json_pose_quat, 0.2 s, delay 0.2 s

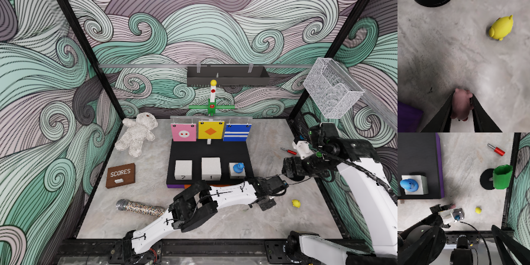R 233 -313 223, 25 0 -97, -1 -100 0, 97. L 200 -253 15, 18 -47 -86, -94 -35 0, 30. Camera -55 59 792, 65 0 -76, 0 -100 0
{"right": {"position": [0.233, -0.313, 0.223], "rotation": [0.000, -0.992, 0.003, -0.128], "gripper": 0.097}, "left": {"position": [0.200, -0.253, 0.015], "rotation": [0.149, 0.795, -0.548, 0.214], "gripper": 0.030}}

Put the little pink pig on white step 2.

{"left": {"position": [0.199, -0.251, 0.014], "rotation": [0.145, 0.796, -0.549, 0.210], "gripper": 0.022}}
